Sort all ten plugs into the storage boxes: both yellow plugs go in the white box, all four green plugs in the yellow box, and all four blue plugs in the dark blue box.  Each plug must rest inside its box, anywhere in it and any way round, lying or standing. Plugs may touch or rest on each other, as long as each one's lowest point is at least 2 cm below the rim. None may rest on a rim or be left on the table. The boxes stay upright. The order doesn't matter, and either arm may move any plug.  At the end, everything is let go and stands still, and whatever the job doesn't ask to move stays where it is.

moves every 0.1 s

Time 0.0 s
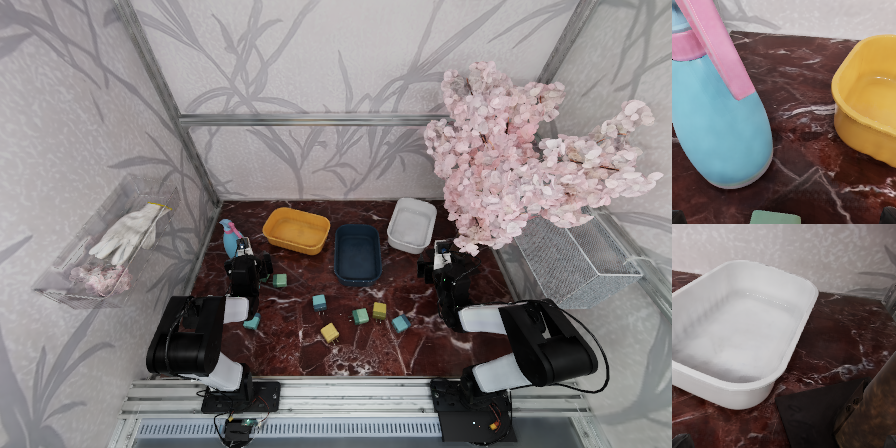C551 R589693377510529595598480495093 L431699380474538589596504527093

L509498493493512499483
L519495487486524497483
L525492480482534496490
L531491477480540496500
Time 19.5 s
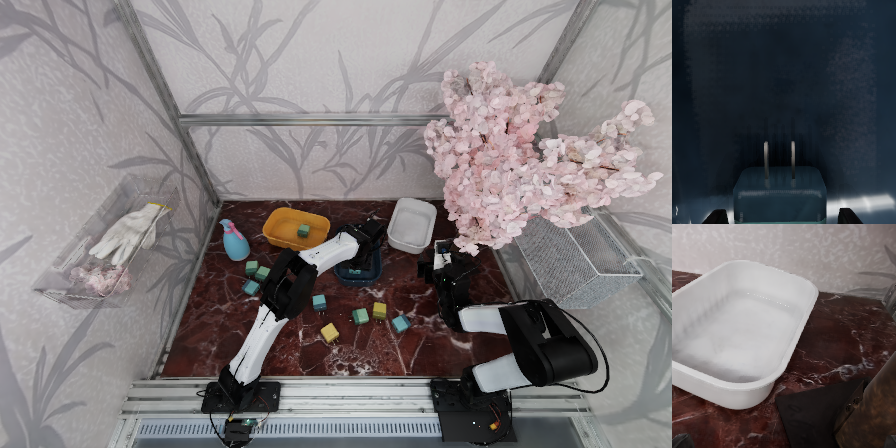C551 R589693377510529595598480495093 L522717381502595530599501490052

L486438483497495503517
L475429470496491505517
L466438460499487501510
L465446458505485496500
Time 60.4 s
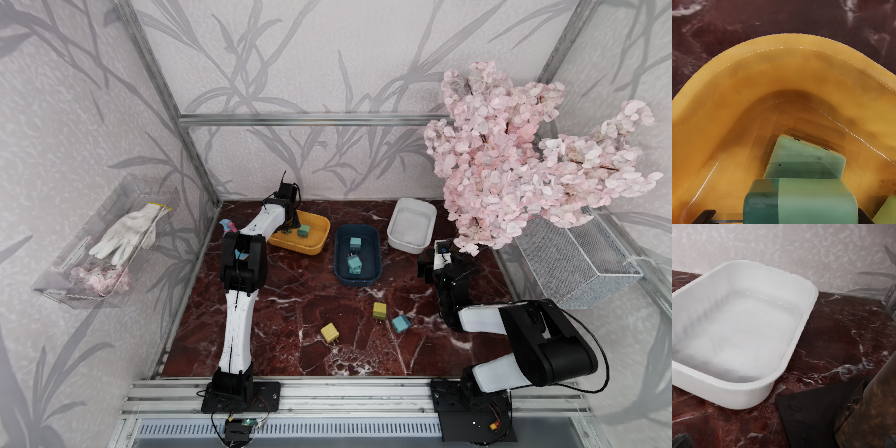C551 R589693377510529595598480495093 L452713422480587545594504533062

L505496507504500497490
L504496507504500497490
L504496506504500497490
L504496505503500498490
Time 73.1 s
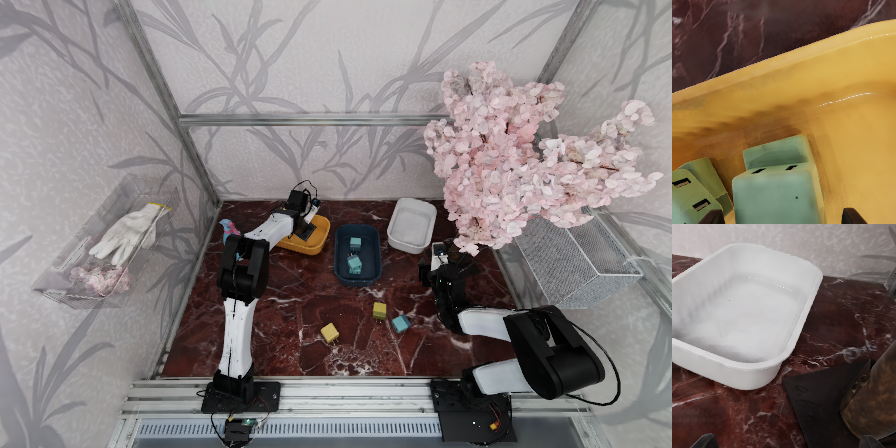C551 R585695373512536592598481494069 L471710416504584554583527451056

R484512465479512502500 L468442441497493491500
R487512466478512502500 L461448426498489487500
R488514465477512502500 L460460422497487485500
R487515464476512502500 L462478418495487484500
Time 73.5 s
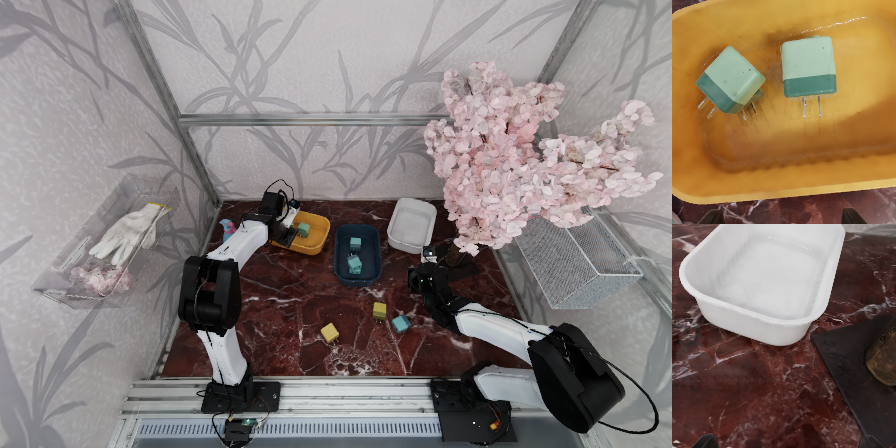C551 R576695365515552584598484492069 L458695395507585553590518460056

R487516462475512503500 L464490416493488483500
R486514460474512504500 L466494415493490484500
R484513458472512504500 L467494414494492485500
R480514452468512505500 L468492428497493489500
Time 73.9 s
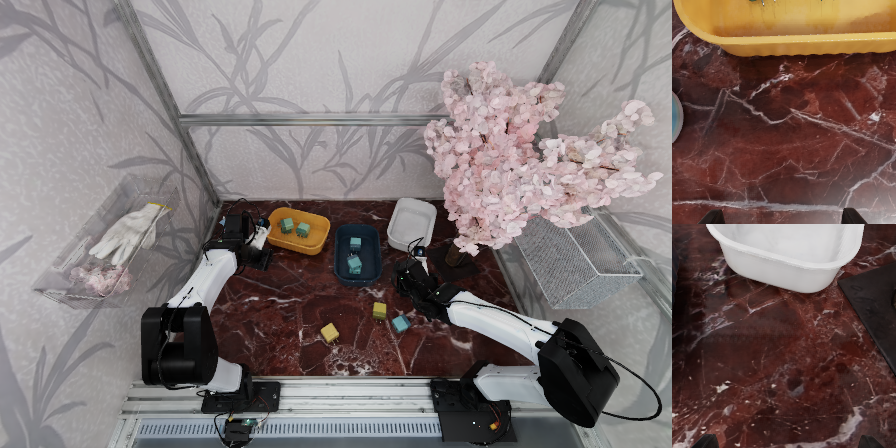C551 R566696356515570570599490489069 L444692369511586550596504472056

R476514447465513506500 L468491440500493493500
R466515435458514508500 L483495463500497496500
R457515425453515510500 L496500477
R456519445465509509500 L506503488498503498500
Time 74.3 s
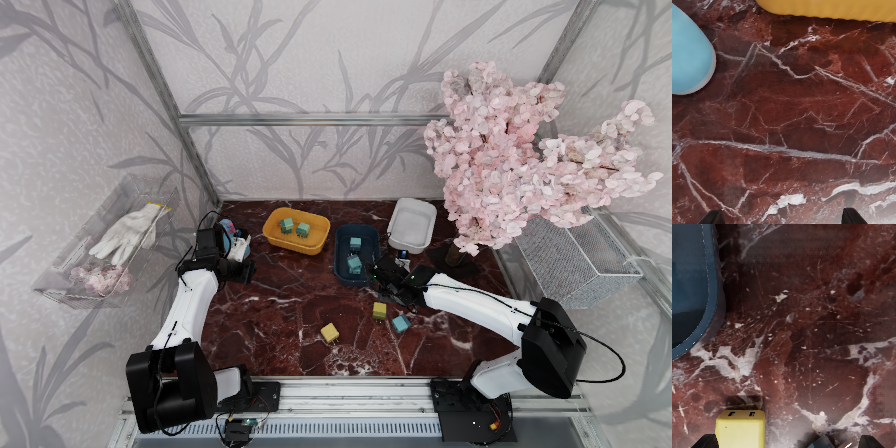C551 R552697345510588546599497484069 L435689360510585552598501480056

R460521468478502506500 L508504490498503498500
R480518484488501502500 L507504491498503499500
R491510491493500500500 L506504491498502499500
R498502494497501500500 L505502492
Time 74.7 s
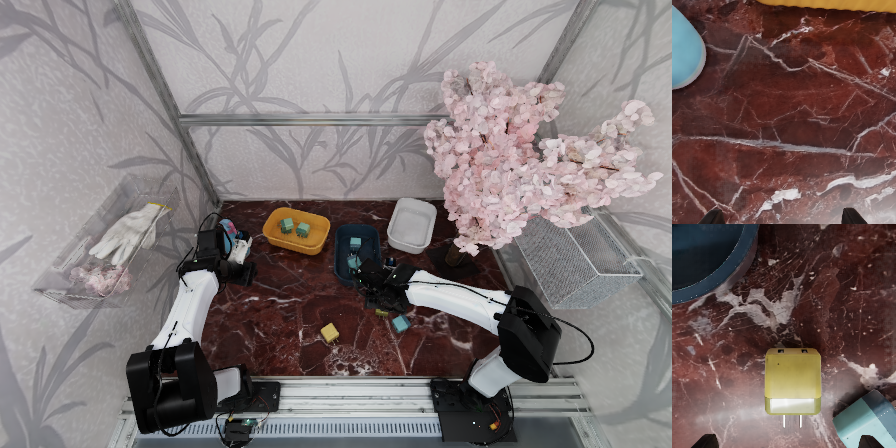C551 R542702339505595529598500483069 L436691358512586550598500478056

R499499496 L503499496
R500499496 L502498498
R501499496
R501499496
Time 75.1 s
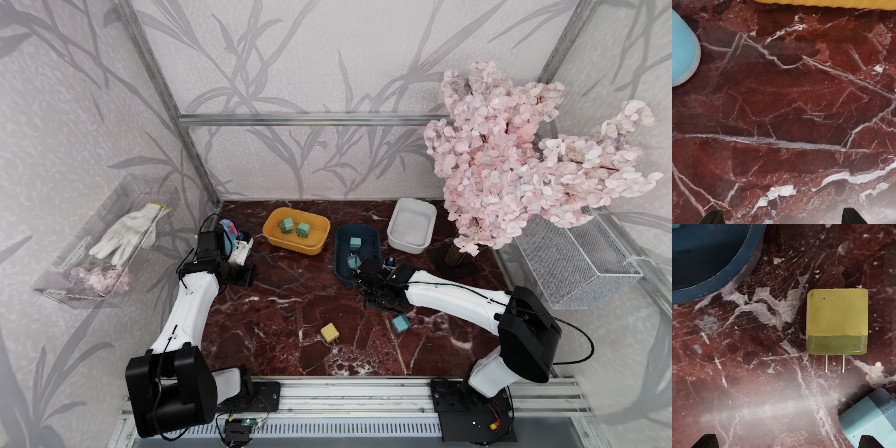C551 R541702338504595530598501482069 L437690357512586550597499477056

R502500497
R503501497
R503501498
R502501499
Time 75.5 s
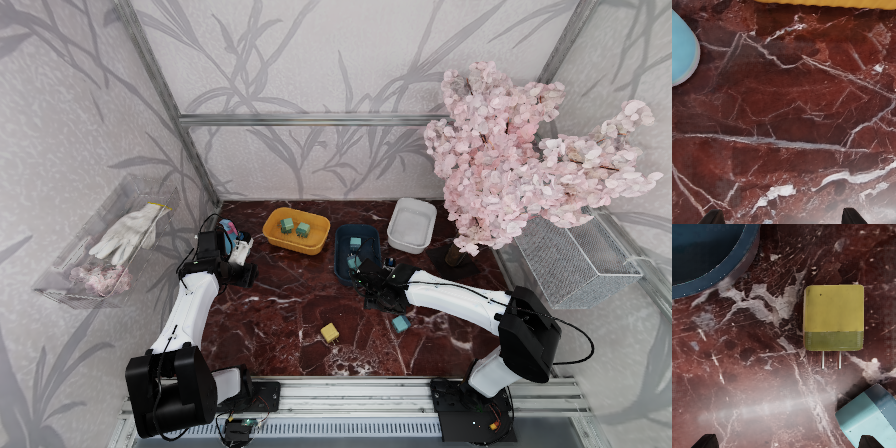C551 R542702338505596529598500482069 L437691357512586550597499477056

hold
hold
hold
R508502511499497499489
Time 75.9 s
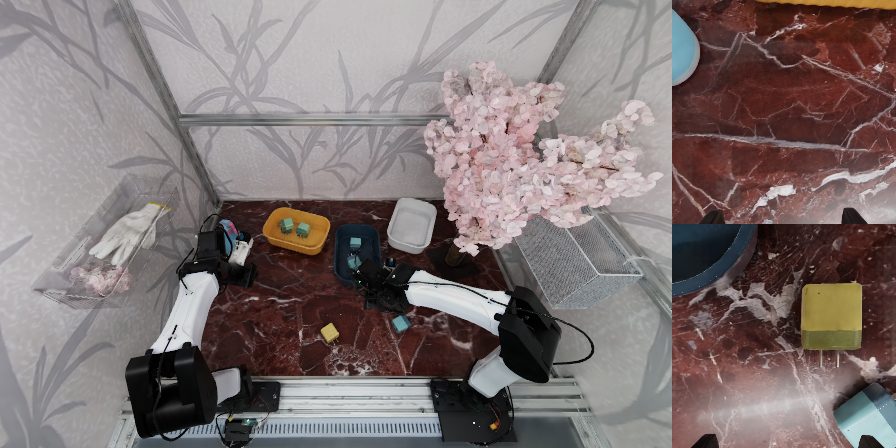C551 R542702338505596528598500482067 L437691357512586550597499477056

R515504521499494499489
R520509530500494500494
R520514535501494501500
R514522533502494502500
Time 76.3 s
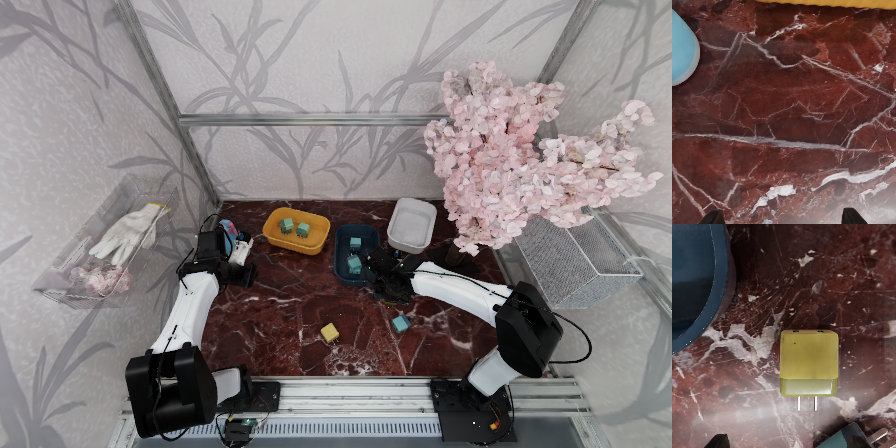C551 R548704346505596528599499483059 L437691357512586550597499477056

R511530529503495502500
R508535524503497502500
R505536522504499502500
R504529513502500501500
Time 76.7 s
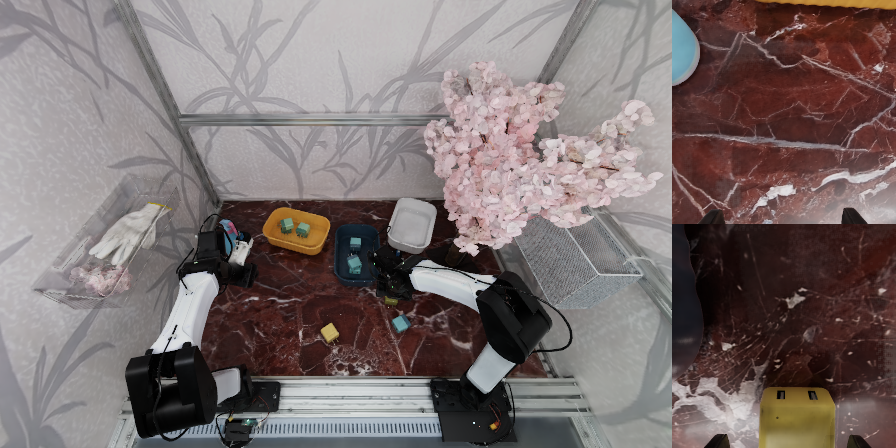C551 R551714353505596528599499484059 L437691357512586550597499477056

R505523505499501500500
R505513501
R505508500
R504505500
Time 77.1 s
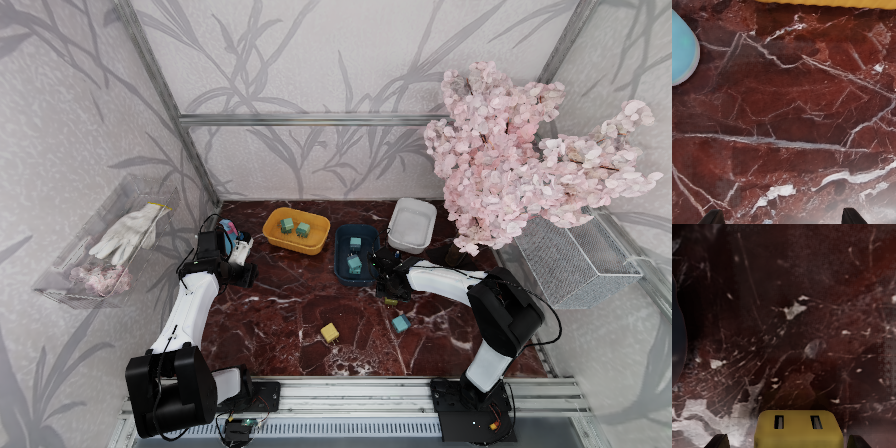C551 R551717354505596528599499484059 L437691357512586550597499477056

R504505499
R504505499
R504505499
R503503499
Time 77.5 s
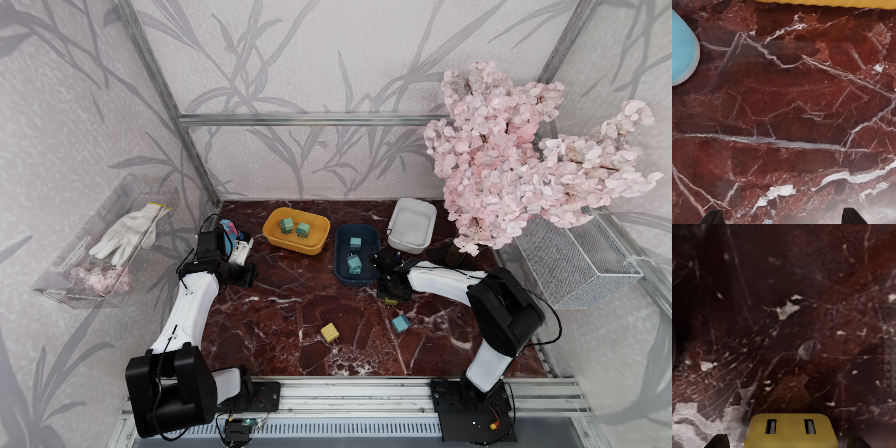C551 R552718353505596527599499483059 L437691357512586550597499477056

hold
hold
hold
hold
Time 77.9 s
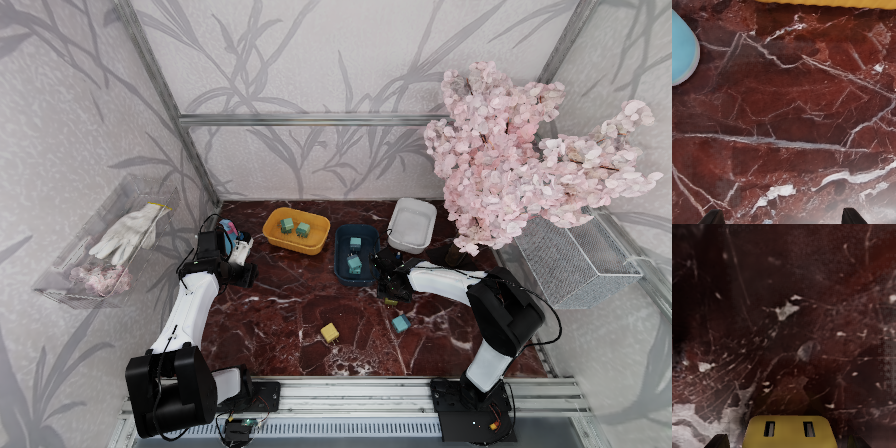C551 R553718353505596528599499484059 L437691357512586550597499477056

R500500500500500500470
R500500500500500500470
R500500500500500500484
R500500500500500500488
